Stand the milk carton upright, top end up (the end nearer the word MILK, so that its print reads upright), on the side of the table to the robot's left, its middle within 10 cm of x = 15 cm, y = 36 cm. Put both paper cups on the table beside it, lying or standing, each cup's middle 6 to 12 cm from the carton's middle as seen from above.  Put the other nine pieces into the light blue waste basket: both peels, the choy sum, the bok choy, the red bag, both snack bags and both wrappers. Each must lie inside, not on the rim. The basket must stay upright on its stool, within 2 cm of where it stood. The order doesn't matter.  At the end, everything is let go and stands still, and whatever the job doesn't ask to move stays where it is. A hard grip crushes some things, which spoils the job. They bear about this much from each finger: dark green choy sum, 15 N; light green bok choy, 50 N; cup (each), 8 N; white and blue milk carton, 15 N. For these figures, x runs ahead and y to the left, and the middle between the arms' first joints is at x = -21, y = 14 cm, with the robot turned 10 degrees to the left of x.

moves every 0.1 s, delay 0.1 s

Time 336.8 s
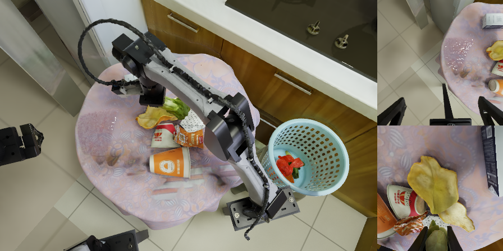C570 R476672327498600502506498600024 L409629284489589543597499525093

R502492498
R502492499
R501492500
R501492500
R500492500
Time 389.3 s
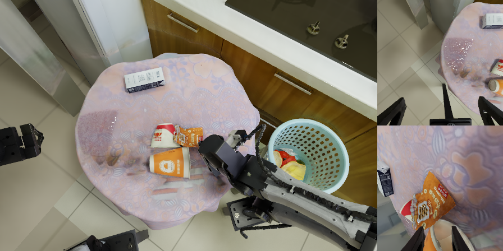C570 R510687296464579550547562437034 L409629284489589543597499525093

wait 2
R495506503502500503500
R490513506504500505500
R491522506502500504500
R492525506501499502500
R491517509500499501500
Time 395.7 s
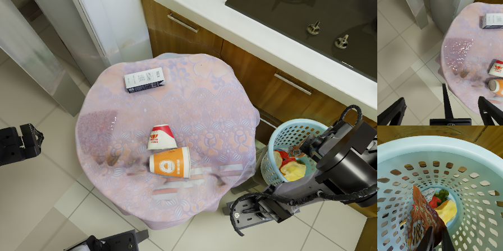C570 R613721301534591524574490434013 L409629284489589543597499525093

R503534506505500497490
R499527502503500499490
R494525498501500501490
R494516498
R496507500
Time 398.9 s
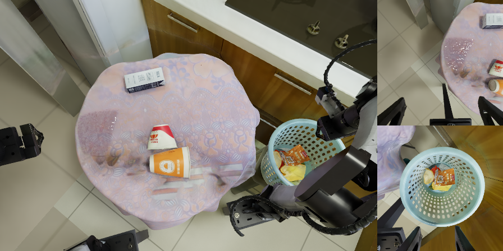C570 R595671303506599511594491532042 L409629284489589543597499525093

R422481478508485491500
R425492480507490492500
R429497483508494491500
R432496487511495491500
R433496490513496491500
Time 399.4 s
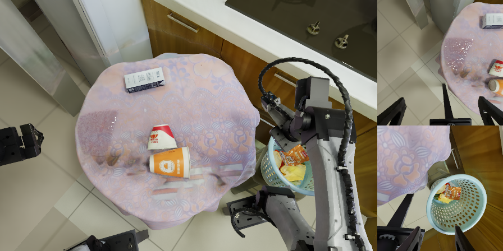C570 R563666299510596526580476556042 L409629284489589543597499525093

R434495492514495492500
R434495495516494492500
R433495497516492492500
R430493500517490493500
R427488503518488494500
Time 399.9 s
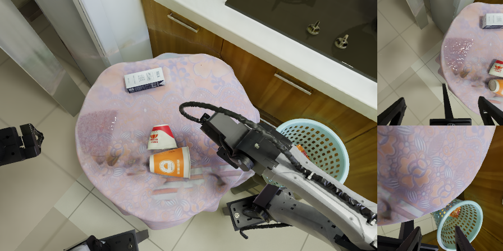C570 R530668294511591540557461573042 L409629284489589543597499525093

R423484504519485496500
R423482504520485497500
R423484504519485496500
R423485503519484495500
R422484503518482494500
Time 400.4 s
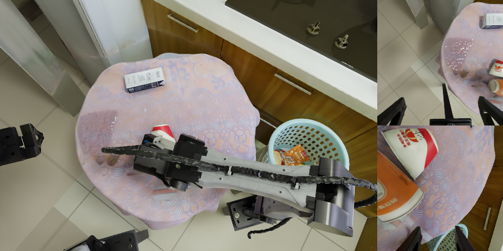C570 R498669292507583556532445577042 L409629284489589543597499525093

R421483502518480493500
R421483502518479492500
R417487501519477493500
R414492499520475494500
R414505496520472498500
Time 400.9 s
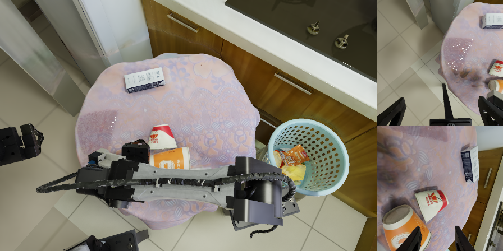C570 R464670290496572569507432572042 L409629284489589543597499525093

R415515494519471502500
R432527494517472502493
R446535495516475502493
R467538499513482500494
R477534502510489500500
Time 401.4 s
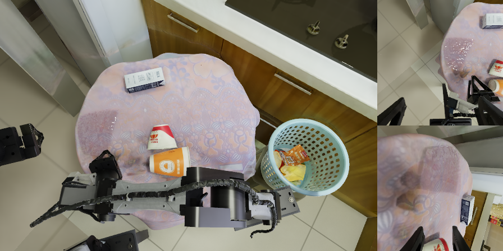C570 R439685287473562573482422560035 L409629284489589543597499525093

R487525506507495500500
R494521508505498499500
R498510507505500499500
R499503505504500499500
R500497505504501500500
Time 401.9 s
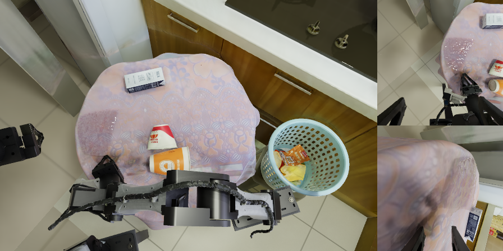C570 R436697287468560573476420555034 L409629284489589543597499525093

R501497505503501500500
R502497505503501499500
R502498505503501499500
R503497505503501499500
R502498504
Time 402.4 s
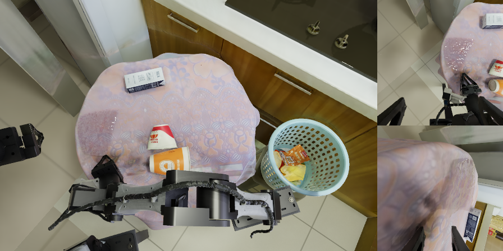C570 R436697288468559574476419554034 L409629284489589543597499525093

R502499503
R501499502
hold
hold
hold
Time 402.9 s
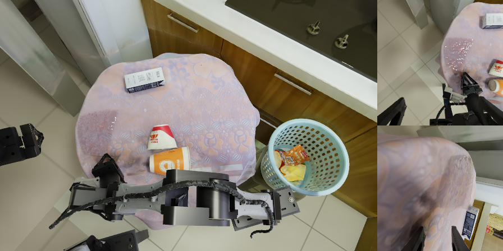C570 R436697289469558575476419553034 L409629284489589543597499525093

hold
R498502500
R497504501
R496505505
R495506508500499500500
R492503512
R491504514
R490504514
